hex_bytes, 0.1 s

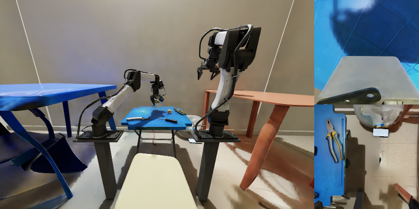R 361 -17 689, 0 88 47, 100 0 0, 92. L -4 220 849, 7 99 15, -86 13 -49, 59. Camera 301, 0 26 97, 100 0 0

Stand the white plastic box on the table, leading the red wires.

80080080080080080000087082D8067D382282CCE1
